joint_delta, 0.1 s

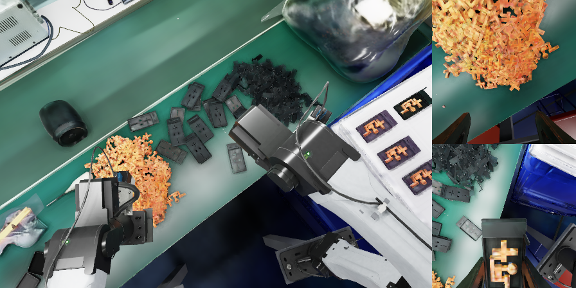R joints 27 81 81 -89 21 80, 229 -180 217, 18 -31 -94, -80 -60 4, 40. L joints -12 71 52 -63 1 3, 217 181 117, 14 -5 -99, -26 -96 1, 73. Camera 152 -2 779, 27 -8 -96, -31 -95 0

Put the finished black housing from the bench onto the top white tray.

R336428503504509355489 L500500500500500500501
